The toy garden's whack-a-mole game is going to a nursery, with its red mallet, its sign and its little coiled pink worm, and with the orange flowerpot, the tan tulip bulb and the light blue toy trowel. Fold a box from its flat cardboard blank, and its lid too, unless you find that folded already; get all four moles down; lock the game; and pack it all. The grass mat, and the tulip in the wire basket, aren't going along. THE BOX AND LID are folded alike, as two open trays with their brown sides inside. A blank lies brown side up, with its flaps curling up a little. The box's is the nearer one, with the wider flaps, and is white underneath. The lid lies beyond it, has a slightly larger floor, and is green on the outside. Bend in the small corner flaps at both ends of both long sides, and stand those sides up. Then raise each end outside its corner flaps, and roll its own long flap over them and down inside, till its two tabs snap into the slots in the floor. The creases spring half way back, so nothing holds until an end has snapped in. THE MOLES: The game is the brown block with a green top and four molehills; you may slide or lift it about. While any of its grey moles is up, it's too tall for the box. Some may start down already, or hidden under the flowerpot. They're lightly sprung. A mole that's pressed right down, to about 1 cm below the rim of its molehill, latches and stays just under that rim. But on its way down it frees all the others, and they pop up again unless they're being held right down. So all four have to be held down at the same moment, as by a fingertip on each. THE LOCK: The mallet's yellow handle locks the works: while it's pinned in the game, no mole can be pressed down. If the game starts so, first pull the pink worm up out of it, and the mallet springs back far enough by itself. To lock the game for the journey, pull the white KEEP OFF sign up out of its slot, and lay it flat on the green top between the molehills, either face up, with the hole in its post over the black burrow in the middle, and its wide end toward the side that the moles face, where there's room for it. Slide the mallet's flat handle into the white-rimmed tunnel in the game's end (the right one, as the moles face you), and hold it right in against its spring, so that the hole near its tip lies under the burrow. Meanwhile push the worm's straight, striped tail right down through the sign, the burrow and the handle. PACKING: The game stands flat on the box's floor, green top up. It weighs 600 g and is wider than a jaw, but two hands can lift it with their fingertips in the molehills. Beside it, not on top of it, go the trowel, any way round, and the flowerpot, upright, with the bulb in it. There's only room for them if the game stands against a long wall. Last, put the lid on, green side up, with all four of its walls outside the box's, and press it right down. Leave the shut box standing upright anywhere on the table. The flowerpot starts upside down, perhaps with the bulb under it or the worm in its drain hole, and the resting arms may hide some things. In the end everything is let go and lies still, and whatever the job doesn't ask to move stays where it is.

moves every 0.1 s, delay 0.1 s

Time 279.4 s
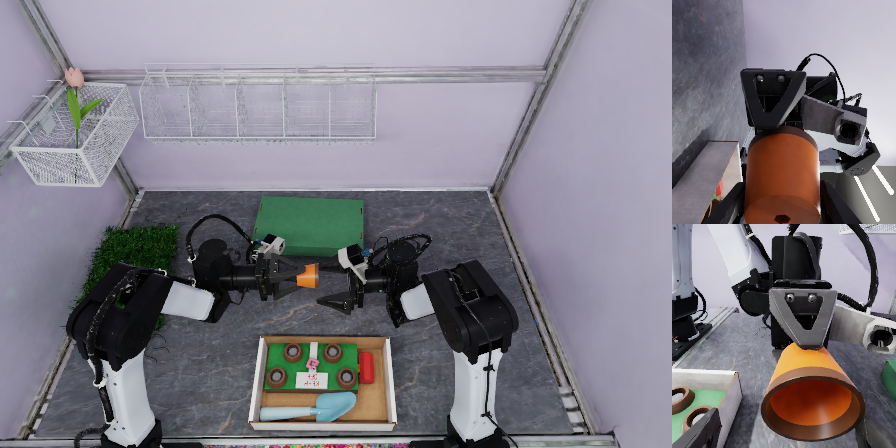C549 R488680365400501494494503600085 L483677368600501503501400503046

R495492513501505501500
R496492512501505501500
R496491512501505501500
R496491512501505501500
R496491512501505501500
R496491511501505501500
R496491511501504501500
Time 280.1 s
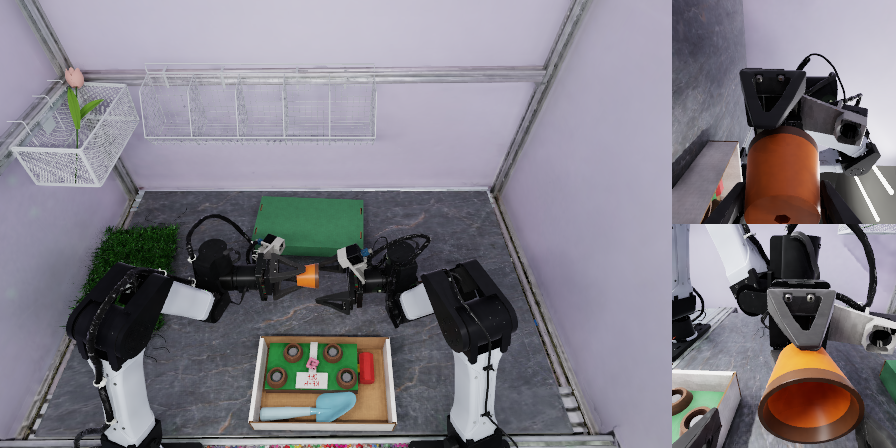C549 R488680366400501495495503600085 L483677368600501503501400503046

R497492509501504501500
R497493508501503501500
R498494507501503501500
R498494507501503501500
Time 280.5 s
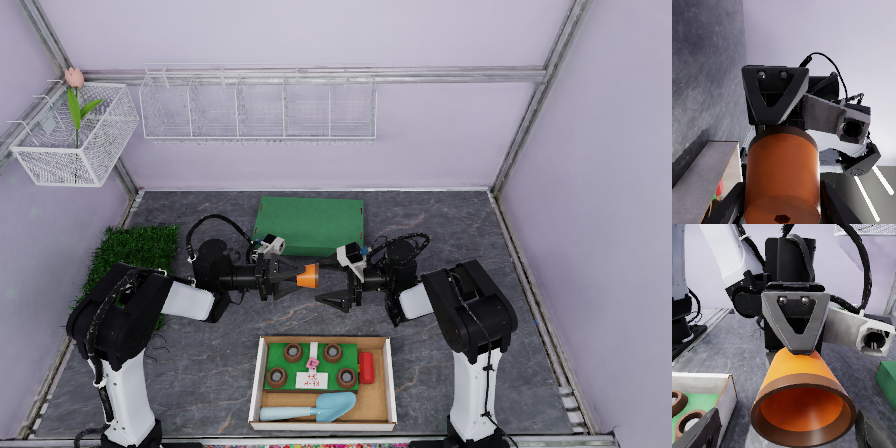C549 R488680367400501496496503600085 L483677368600501503501400503046

R497494507501503501500
R497494507501503501500
R498494507502503501500
R498494507502503501500
R498494507502502501500
R498494507502502501500
R498494507502502501500
R498494506502502501500
R498494506
R498494505
R498495505
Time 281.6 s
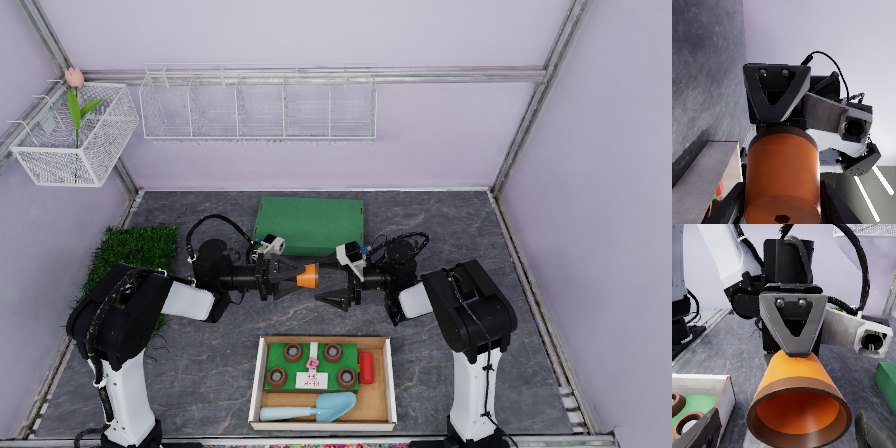C549 R488679367400501496496502600085 L483677368600501503501400503046

R498495505
R498495505
R498496505
R499496504
R499496504
R499497503
R499497503
R499496504500502500494
R499495505500502500494
R499494505500501500487
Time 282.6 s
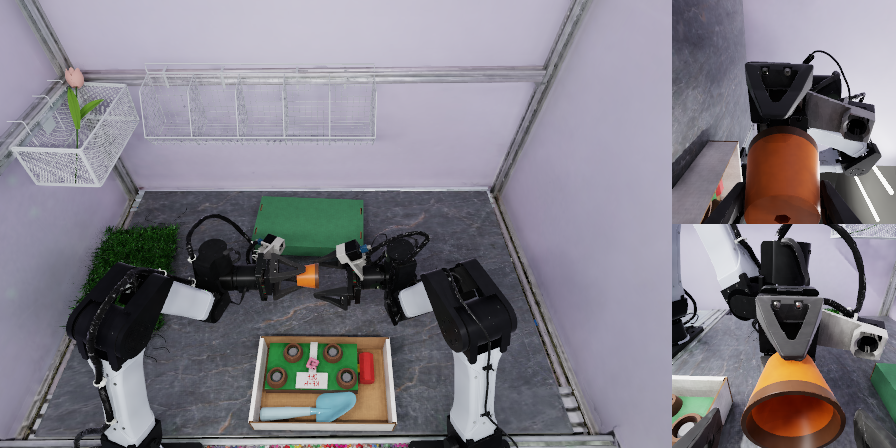C549 R487679368400501497497502600082 L483677368600501503501400503046

R499494505500501500487
R500495503500501500487
R500496502500501500487
R500497501500501500487
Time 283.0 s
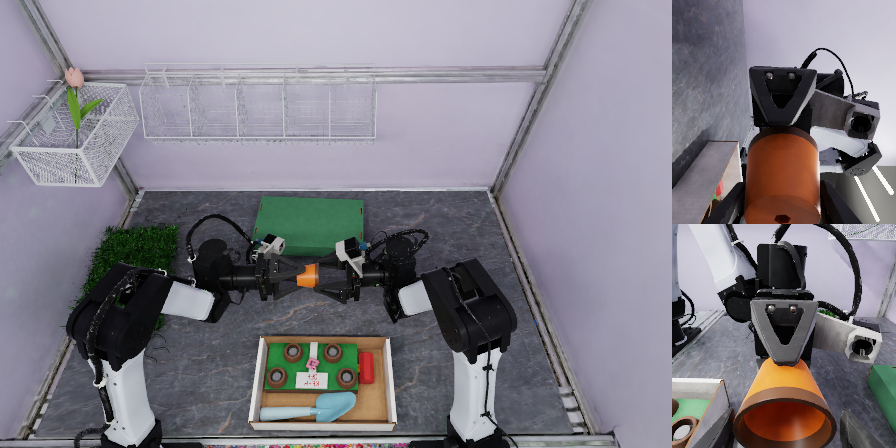C549 R487678369400501498498502600061 L483677368600501503501400503046

R500497501500501500487
R500497502500501500487
R500497502500501500494
R500497502500501500494
